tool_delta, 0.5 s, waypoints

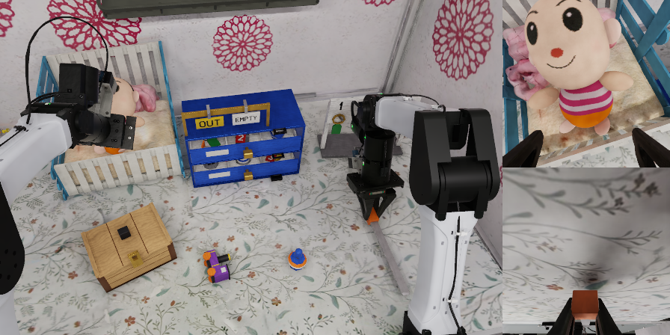R 264 715 490, 6 94 -34, 98 1 18, 22. L -311 590 618, -8 73 68, 99 14 -4, 91. Camera 745, 0 76 66, 100 0 0

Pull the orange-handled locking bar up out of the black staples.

R508500511498502501488 L500500500500500500501
